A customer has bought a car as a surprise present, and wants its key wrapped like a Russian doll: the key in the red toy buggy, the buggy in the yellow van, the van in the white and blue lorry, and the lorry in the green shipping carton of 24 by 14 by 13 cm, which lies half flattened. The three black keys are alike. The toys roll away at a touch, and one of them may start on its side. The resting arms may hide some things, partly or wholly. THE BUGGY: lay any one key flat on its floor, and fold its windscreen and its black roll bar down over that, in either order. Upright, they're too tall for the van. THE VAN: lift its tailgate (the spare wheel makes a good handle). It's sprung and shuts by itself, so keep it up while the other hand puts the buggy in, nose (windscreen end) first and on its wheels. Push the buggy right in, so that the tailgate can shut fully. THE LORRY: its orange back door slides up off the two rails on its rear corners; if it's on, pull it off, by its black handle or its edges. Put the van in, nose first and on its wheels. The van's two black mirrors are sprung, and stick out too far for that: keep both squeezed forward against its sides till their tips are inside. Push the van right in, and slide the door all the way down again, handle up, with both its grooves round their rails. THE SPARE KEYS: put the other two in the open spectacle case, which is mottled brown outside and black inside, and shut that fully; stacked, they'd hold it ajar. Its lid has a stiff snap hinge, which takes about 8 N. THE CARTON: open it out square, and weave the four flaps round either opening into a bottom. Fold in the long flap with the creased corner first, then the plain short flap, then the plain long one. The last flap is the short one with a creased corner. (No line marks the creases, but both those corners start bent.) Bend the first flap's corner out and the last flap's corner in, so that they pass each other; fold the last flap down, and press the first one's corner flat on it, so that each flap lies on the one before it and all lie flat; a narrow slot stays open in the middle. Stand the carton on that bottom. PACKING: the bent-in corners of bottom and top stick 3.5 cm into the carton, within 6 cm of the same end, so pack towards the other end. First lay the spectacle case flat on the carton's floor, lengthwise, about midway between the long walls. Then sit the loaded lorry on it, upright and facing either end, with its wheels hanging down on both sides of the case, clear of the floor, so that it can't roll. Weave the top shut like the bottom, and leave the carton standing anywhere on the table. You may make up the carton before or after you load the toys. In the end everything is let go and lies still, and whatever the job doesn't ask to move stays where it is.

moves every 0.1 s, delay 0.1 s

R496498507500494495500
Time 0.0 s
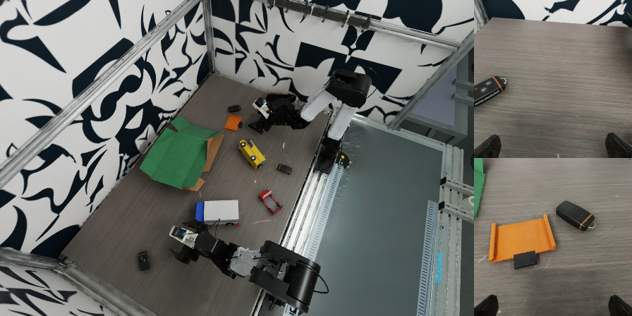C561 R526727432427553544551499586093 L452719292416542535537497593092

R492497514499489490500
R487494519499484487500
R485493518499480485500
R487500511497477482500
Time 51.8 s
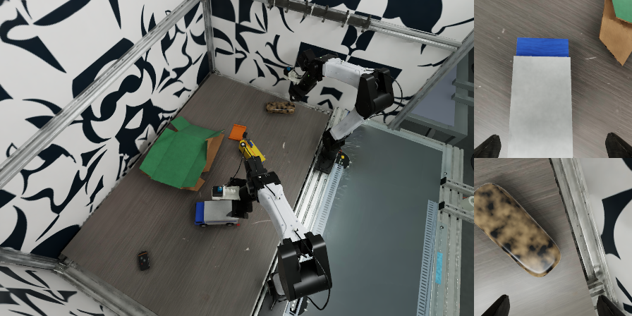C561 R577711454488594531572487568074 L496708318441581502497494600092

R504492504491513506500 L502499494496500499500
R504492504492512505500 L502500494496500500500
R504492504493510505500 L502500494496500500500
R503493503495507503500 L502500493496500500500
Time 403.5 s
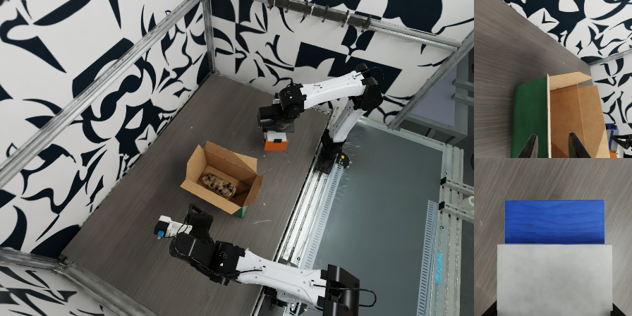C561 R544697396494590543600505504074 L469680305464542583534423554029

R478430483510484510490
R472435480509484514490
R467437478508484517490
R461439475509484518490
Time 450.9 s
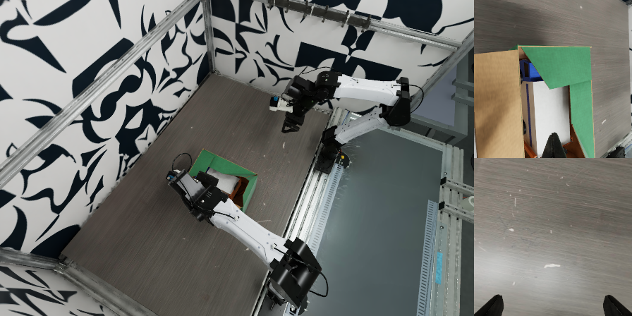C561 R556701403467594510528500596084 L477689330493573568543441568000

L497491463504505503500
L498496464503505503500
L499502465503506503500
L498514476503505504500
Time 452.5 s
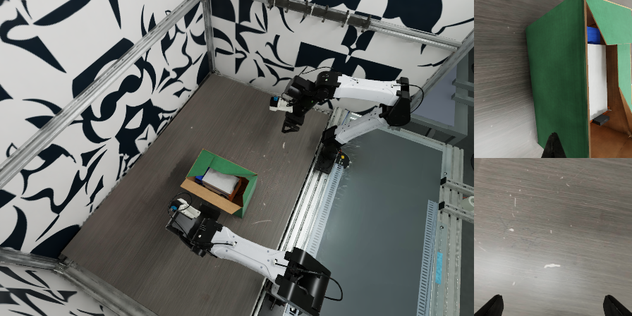C561 R556701403467594510528500596084 L480702312500572569545438565000

L486503503502500505500
L486500503502500505500
L487499502503500506500
L487499502502500505500
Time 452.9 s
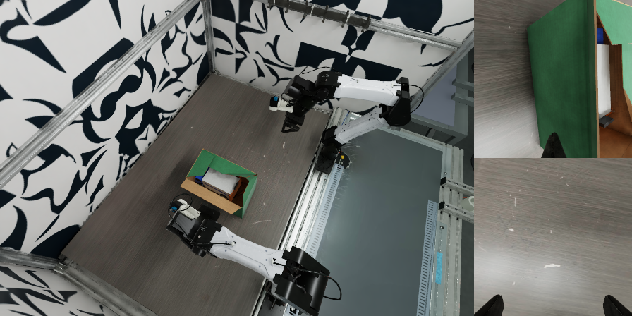C561 R556701403467594510528500596084 L480703312500572569545438565000

L488499502502500505500
L487497502502500505500
L487497502502500505500
L487497502502500505500
L487497502502500505500
L487497502502500505500
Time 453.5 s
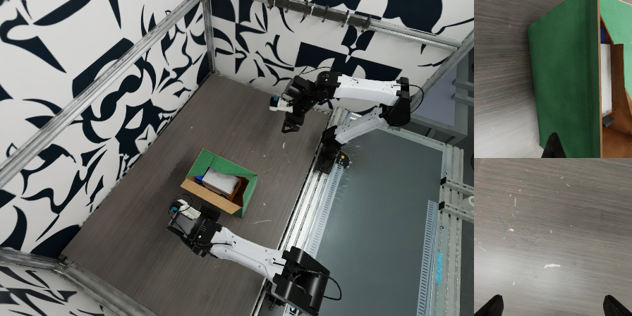C561 R556701403467594510528500596084 L480704312500572569545438565000

L488497502502500505500
L490496502502500504500
L493495502502500503500
L495496502
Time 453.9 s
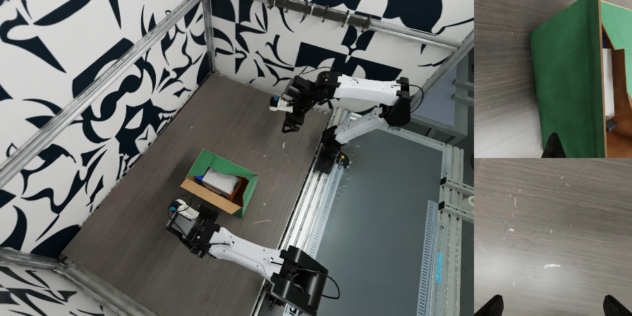C561 R556701403467594510528500596084 L478704312498571570547439564000

L495496501
L495496501
L496497501
L496496501
L496496501
L496496501
L496496501
L496496501
L496497501
L497496501
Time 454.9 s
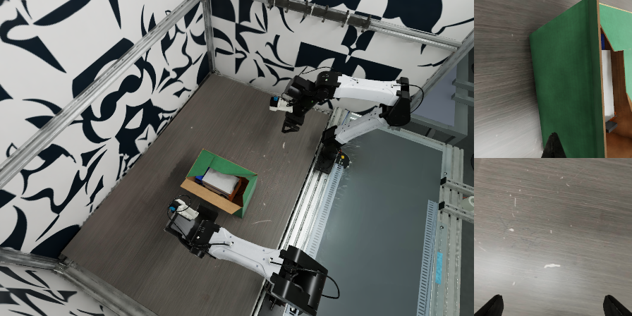C561 R556701403467594510528500596084 L477704312497571570547439564000

L498497501
L498498501
L498498501
L502491509
L505484516
L508478521
L510476522
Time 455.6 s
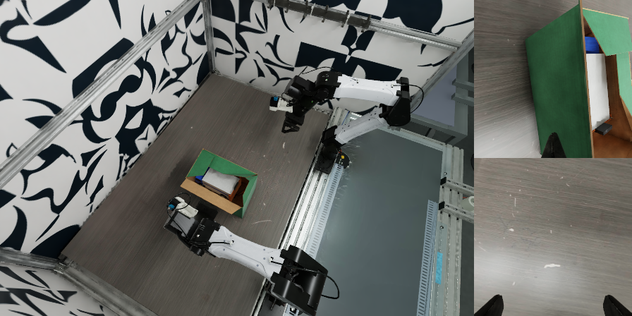C561 R556701403467594510528500596084 L477701315497570571548438562000

L512478519
L513480518498498500500
L515484520
L516487522
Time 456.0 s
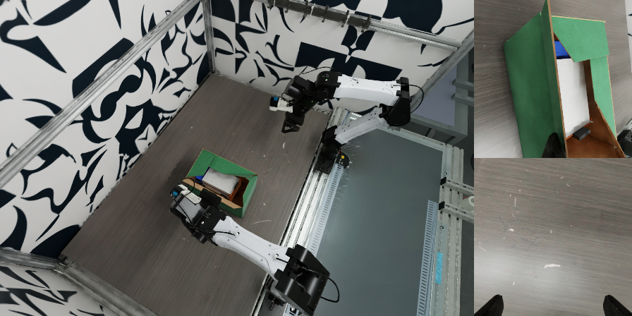C561 R556701403467594510528500596084 L480696323499570572549438561000

L516493523499497500500
L515497524500497501500
L512504523501497501500
L511511522501497501500
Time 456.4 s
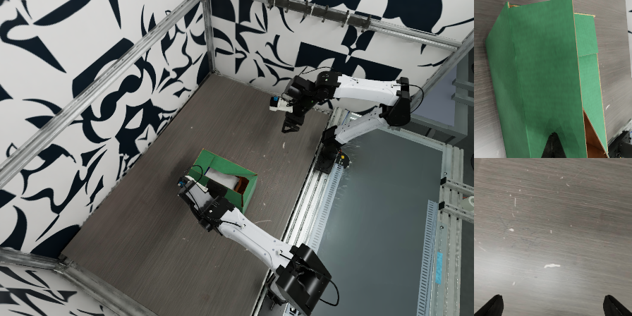C561 R556701403467594510528500596084 L485695329499571570549439562000

L509520517501497500500
L507526513
L504521508
L502516505
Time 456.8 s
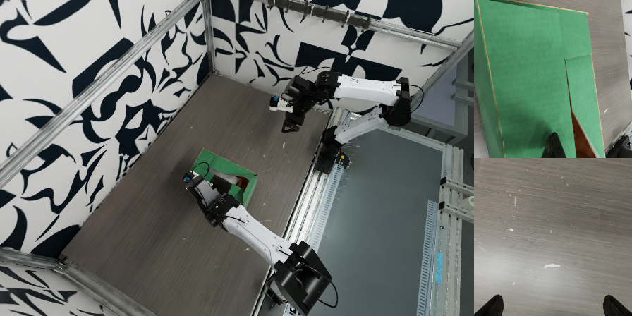C561 R556701403467594510528500596084 L488699335498569572549438561000

L502492502495499501500
L503472500492500501500
L506457497490502502500
L508452494489502503500
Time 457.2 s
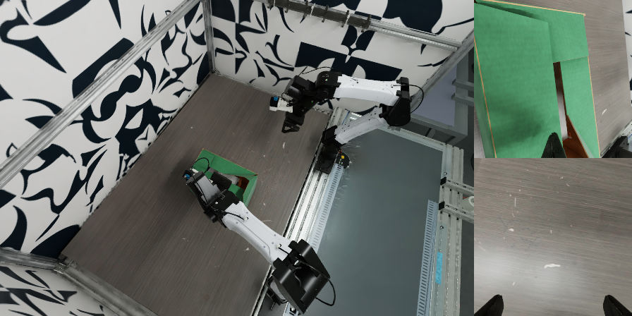C561 R556701403467594510528500596084 L487694337498570571550439562000

L524473482486503502500
L538492473483503500500
L534506474485502499500
L534504473488501501500
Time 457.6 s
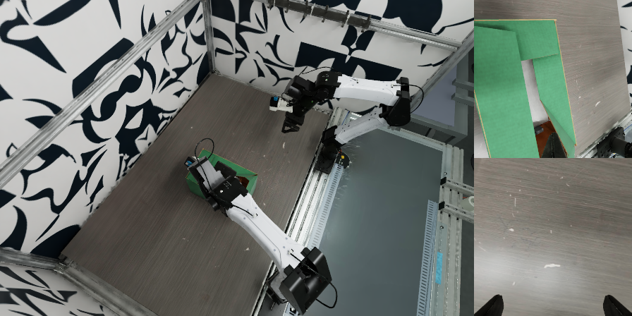C561 R556701403467594510528500596084 L493682335499575566554445564000

L534503472490500502500
L535505473491501502500
L538506472490500502500
L537507472490499502500
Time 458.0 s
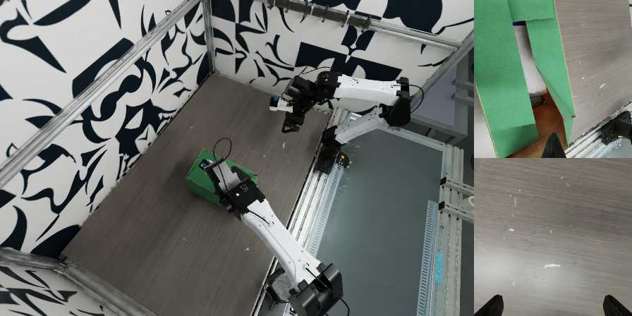C561 R556701403467594510528500596084 L502681330500579561557450565000

L534508473490499502500
L532512473490498502500
L529517473490497502500
L520530478491497502500
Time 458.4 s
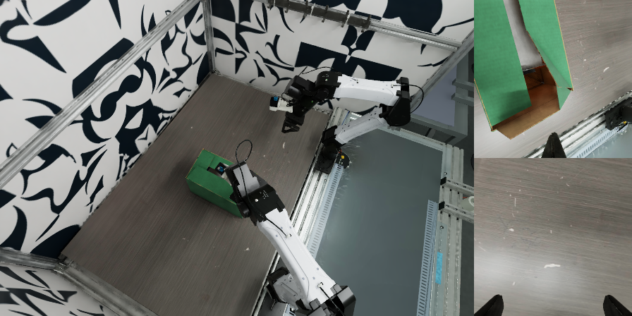C561 R556701403467594510528500596084 L515682324501583556561455565000

L509539484494496502500
L499531490496495502500
L496516497499496503500
L486502504501496504500
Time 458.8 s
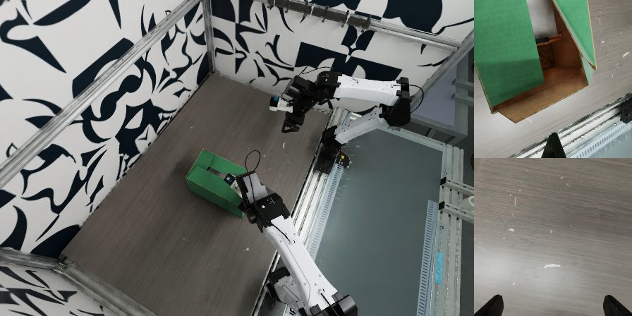C561 R556701403467594510528500596084 L520692319502587550560459569000

L478502507501496503500
L473505508500497503500
L471505511500498503500
L475504512501500503500
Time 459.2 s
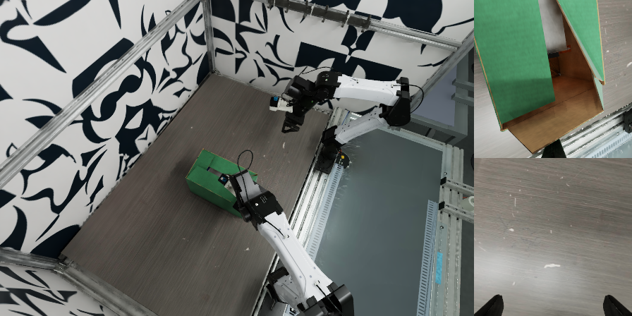C561 R556701403467594510528500596084 L514694321500587549558460571000

L477505512502501503500
L482503509502501504500
L485505508503501504500
L485506508503500505500
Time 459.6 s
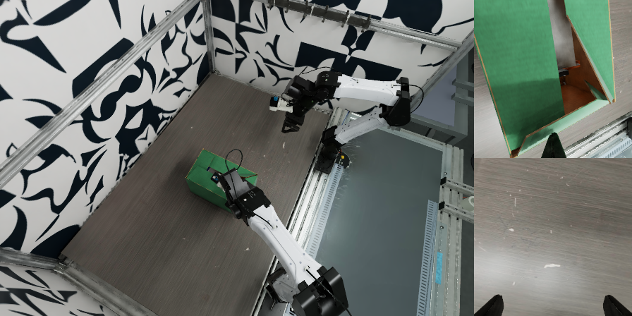C561 R556701403467594510528500596084 L509697323502587549558460570000

L485509508502499504500
L487511505500499503500
L490513502499499503500
L492514500499499503500
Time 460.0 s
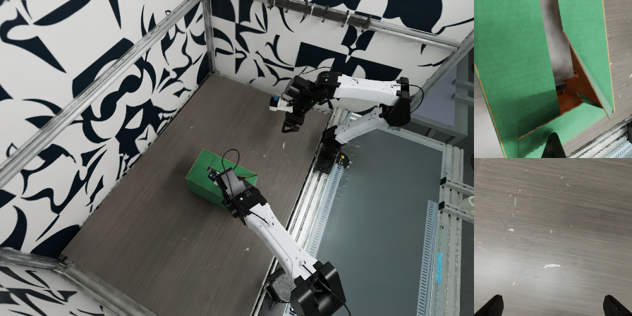C561 R556701403467594510528500596084 L507698326501586551559458569000

L493515499499498503500
L494516498498498502500
L494516498498498502500
L495514497498498502500
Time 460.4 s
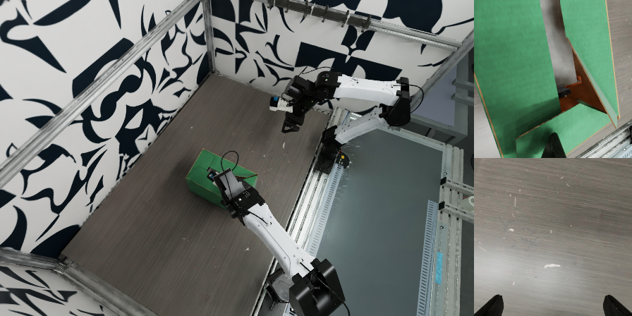C561 R556701403467594510528500596084 L506700327500585552560458568000

L496513496498498501500
L496511496497498501500
L496510496497498501500
L497510495497499501500
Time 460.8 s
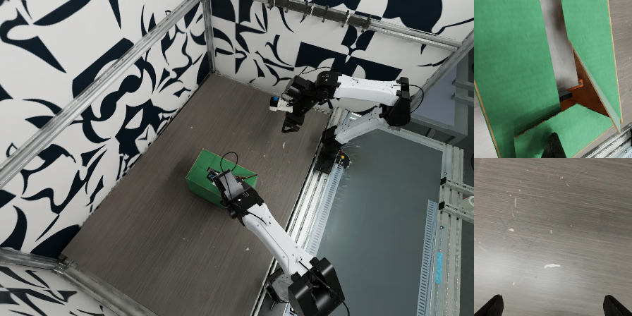C561 R556701403467594510528500596084 L505701327500585553560458568000

L497509495497499501500
L497509495497498501500
L498509495497498501500
L498509495497498501500
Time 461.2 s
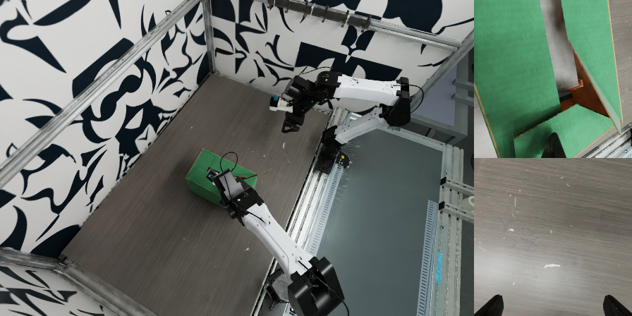C561 R556701403467594510528500596084 L505701327500585553560458568000

L498509494496498501500
L498510494496498501500
L498510494496498501500
L498510494496498501500
L498510494496498501500
L498510494496498501500
L498509494497498501500
L499508495497499501500
L500506495497499500500
L500504495497499500500
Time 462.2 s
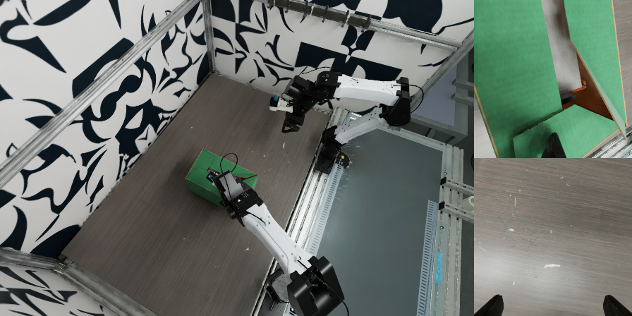C561 R556701403467594510528500596084 L505702327499585553560458568000

L500504495497499500500
L500504495497499500500
L500504495497499500500
L500504495497499500500
L500504495
L501504496
L501504496
L501503497
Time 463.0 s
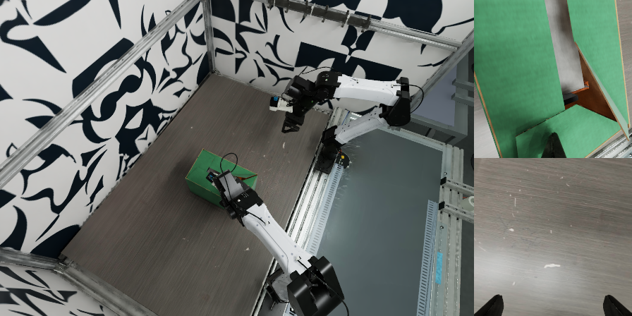C561 R556701403467594510528500596084 L504702327498585552560459569000

L501503498
L501503498
L501503498
L501503498
L501503497
L502485498
L503468499499502499500
L508461509
L512457523503504500500
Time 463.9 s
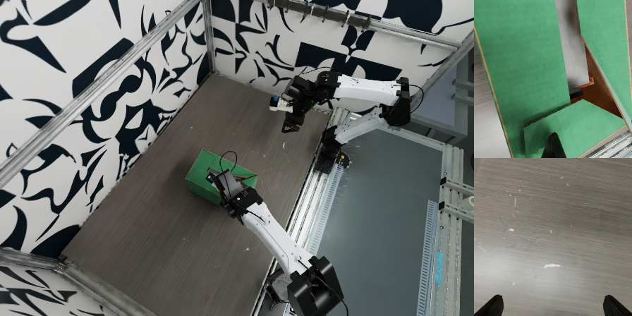C561 R556701403467594510528500596084 L504702325498588548559462571000

L517469531504505500500
L519481532503504499500
L515486530504502499500
L511485528505501499500
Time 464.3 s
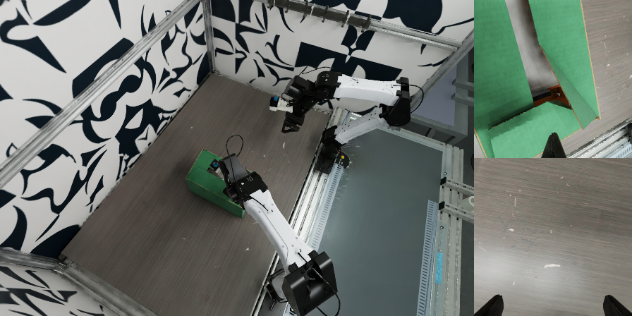C561 R556701403467594510528500596084 L508695332500589546563464569000

L507482523507500500500
L505483521508500500500
L505485520508500500500
L505487521508501500500
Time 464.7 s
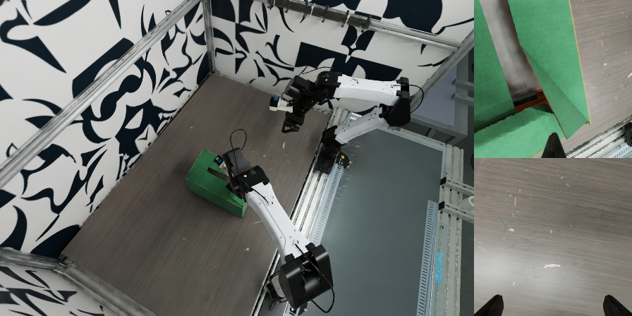C561 R556701403467594510528500596084 L510696336501589545562464570000

L505487522508501500500
L505486522508501500500
L505486523509501501500
L505486524509502500500
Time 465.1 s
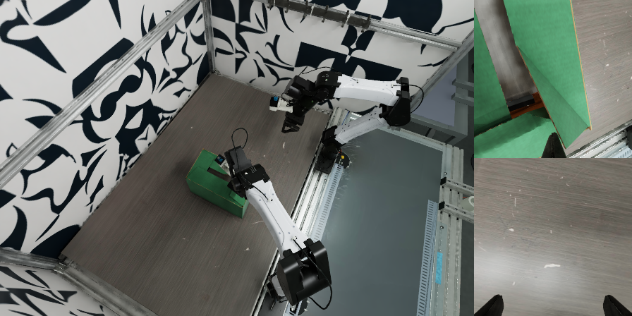C561 R556701403467594510528500596084 L511697337501590543562466570000

L505484523510502500500
L505483522510503500500
L505480521511502500500
L504480520511502500500
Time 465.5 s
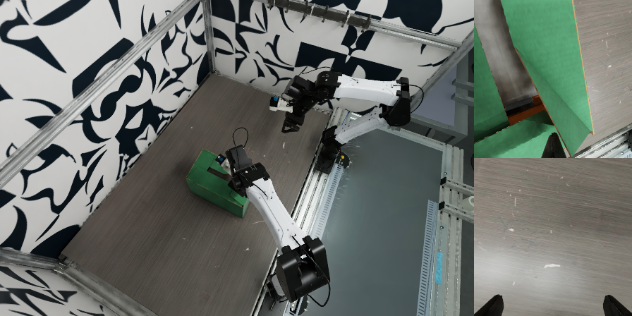C561 R556701403467594510528500596084 L511699338500591542562467571000

L504480520511502500500
L504480519511503500500
L504480519510503500500
L504480519510503500500
L504480519510503500500
L504480519510502499500
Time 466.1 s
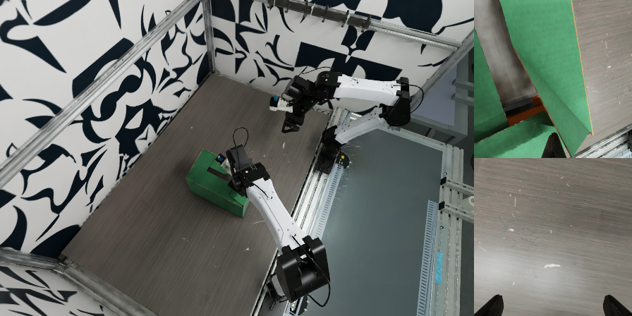C561 R556701403467594510528500596084 L511699338500591542562467571000

L504480519511502499500
L504482517510502499500
L504484514509502499500
L504484513508502499500
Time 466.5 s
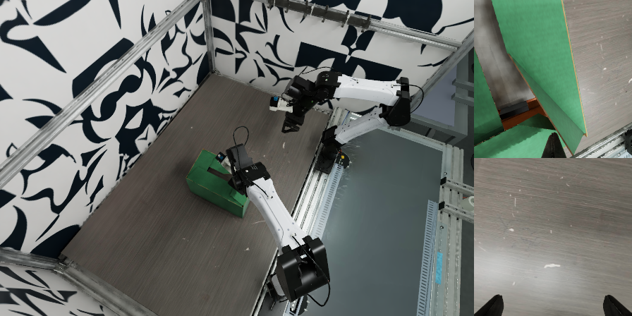C561 R556701403467594510528500596084 L511698340500590544562466570000

L504485513508502499500
L504485513508502499500
L504485513508502499500
L504485513508502499500
L504485513508502499500
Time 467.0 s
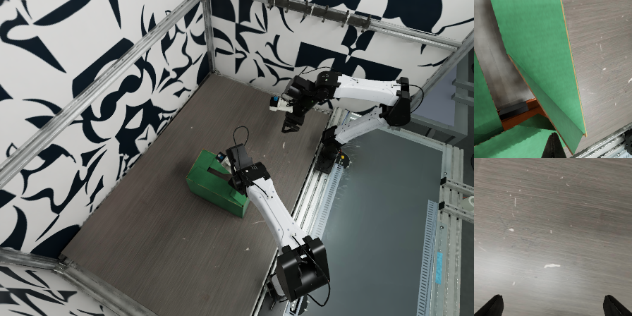C561 R556701403467594510528500596084 L511697340500589545562465570000

L504486511507502499500
L503488508505501500500
L502492504503501500500
L501494502
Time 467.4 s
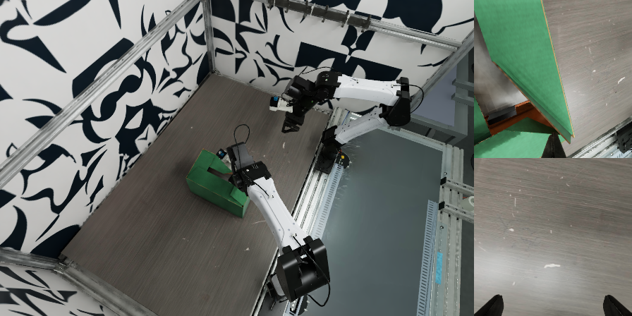C561 R556701403467594510528500596084 L512695342501587549563462568000

L500495501
L500496500
L500496500
L500497500
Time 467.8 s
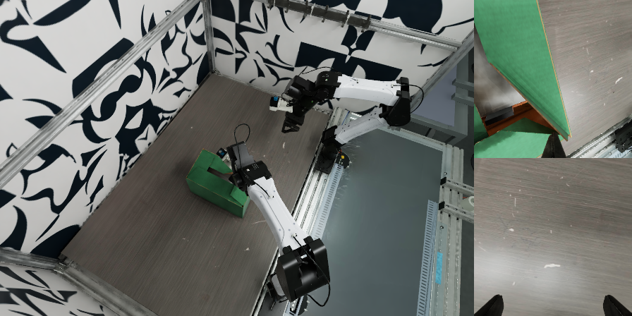C561 R556701403467594510528500596084 L512695343501587549563461567000

L500497500
L500490498499493500500
L499483497498485499500
L499479496496479498500
L497482492493475498500
L495491490490472497500
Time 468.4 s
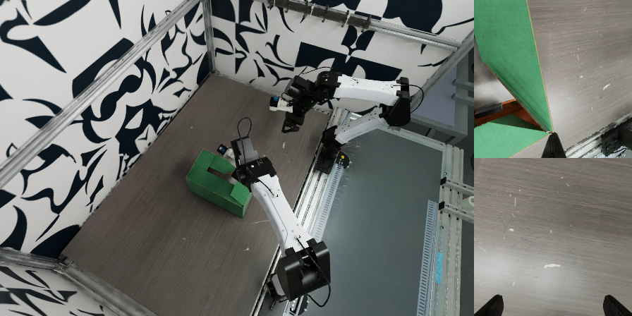C561 R556701403467594510528500596084 L514688345498585552555458572000

L494499490488471497500
L494507492486471496500
L493510492486470496500
L493509493487470497500
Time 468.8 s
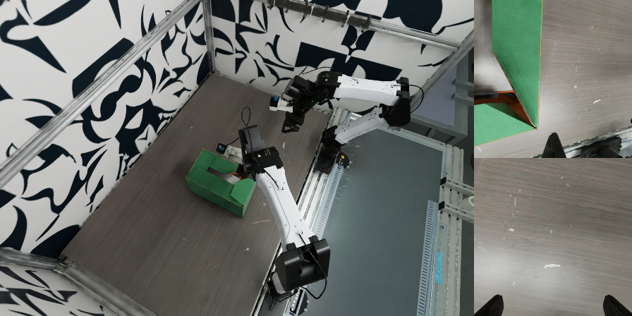C561 R556701403467594510528500596084 L514684347491587548538459583000

L493508493487470498500
L493508494487471498500
L493508494487471498500
L493509492487471498500
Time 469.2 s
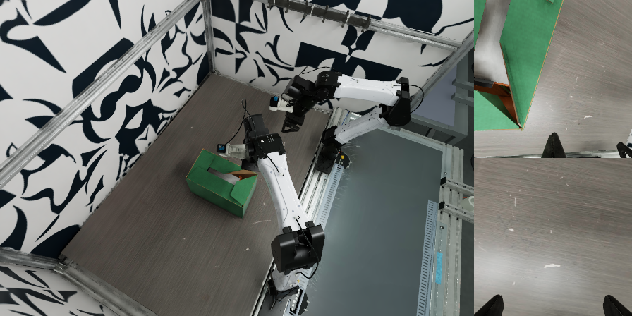C561 R556701403467594510528500596084 L514683352484591538511463592000

L494510490486471499500
L494512489486472499500
L494515488486473499500
L494521483486477499500
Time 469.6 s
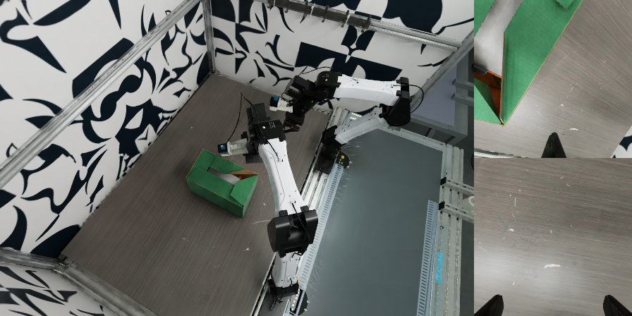C561 R556701403467594510528500596084 L514684356480593530486467593000

L494524481487482500500
L494523480488487501500
L494522482490490502500
L495524483489492502500
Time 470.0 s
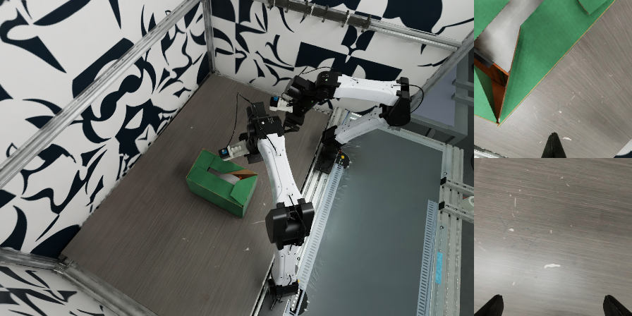C561 R556701403467594510528500596084 L513687356479595523470471591000

L495524484490493502500
L495519486491495503500
L495520486491495503500
L495519487491495503500
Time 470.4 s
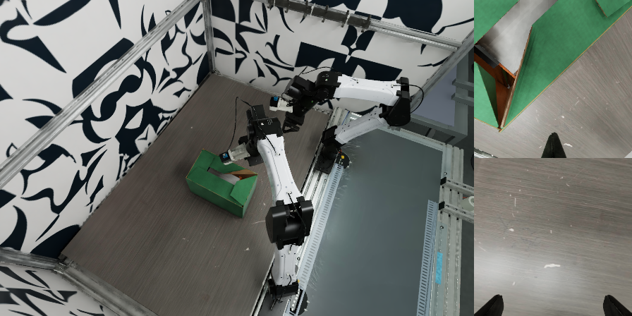C561 R556701403467594510528500596084 L514691355479596520466474590000

L494519487491496502500
L494517486491497502500
L494515485491498502500
L494514485491498502500
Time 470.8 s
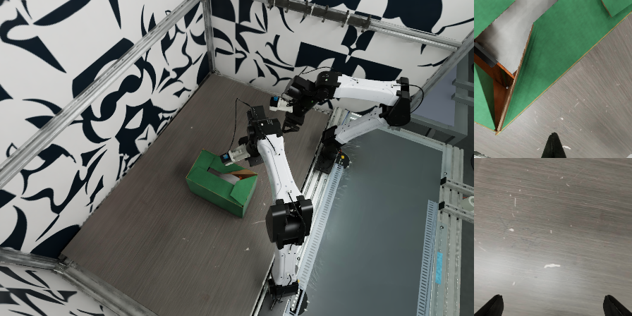C561 R556701403467594510528500596084 L514692355478596519464474589000

L494513485491498503500
L495513485491498503500
L494513485491498502500
L494513484491498502500
L495513484491498502500
L495513484491498502500
L495513484491498502500
L495512485491499503500
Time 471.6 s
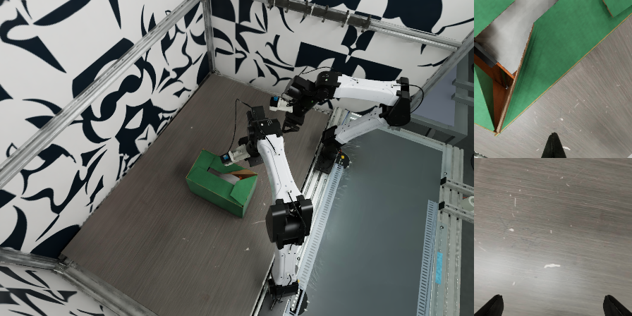C561 R556701403467594510528500596084 L514692356478596519463474589000

L495512485491499503500
L495512485491499502500
L495512484491499503500
L495512484491499503500
L495512484491499503500
L495511485491499503500
L494510485491499503500
L496509486492499502500
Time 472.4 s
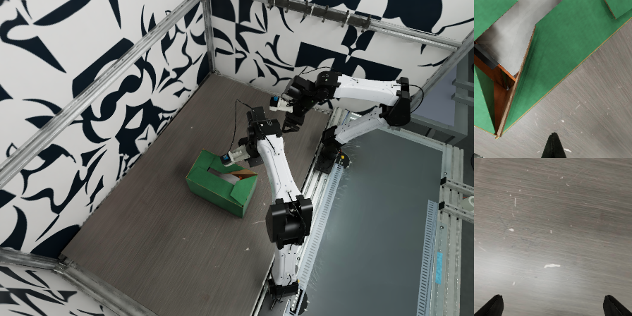C561 R556701403467594510528500596084 L513693355478596518463474589000

L496509487492499501500
L496509487492499501500
L497509487492499501500
L496508487493499501500
L496508488493499501500
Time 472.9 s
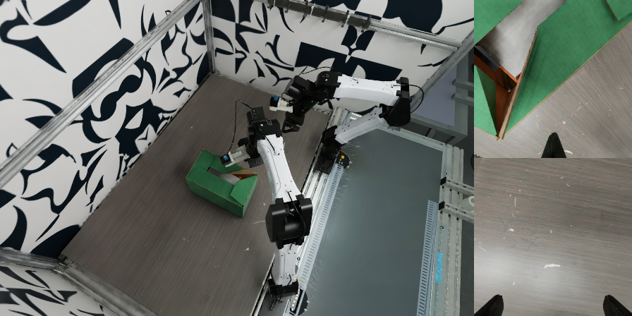C561 R556701403467594510528500596084 L513694355477596517463475589000

L496508488493499501500
L496508488493499501500
L496508488493499501500
L496508488493499501500
L497507489494499501500
L498506491495499501500
L499503494497500501500
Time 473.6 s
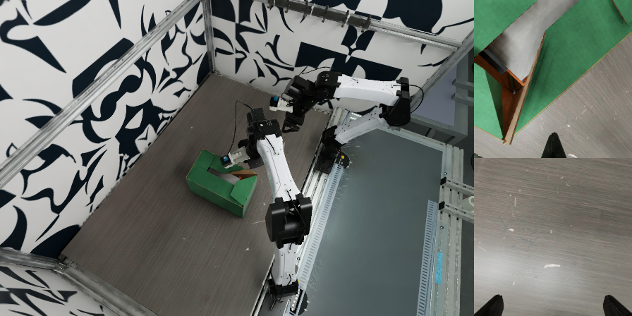C561 R556701403467594510528500596084 L513695353477596514463478590000

L498502496
L498502497
L499501498
L499501498
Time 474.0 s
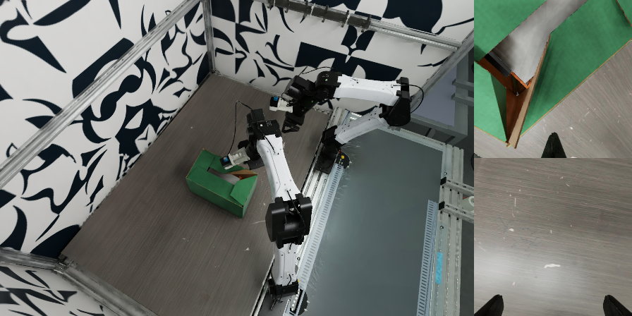C561 R556701403467594510528500596084 L513695352477596512463479591000

L499501498
L498502492
L497503486
L497501482
L497491483504499501500
L496483485507499502500
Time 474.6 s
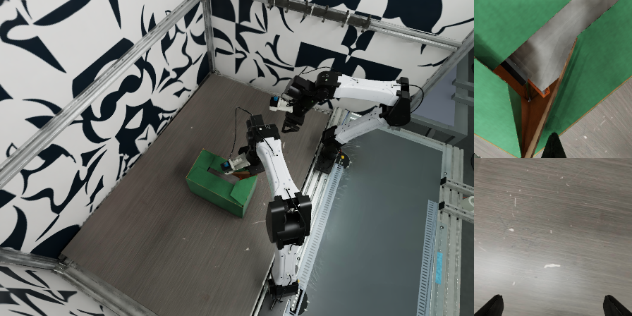C561 R556701403467594510528500596084 L513701348478597506463486592000

L495484486507499502500
L495489486505500501500
L495495485504500501500
L495499486503500501500
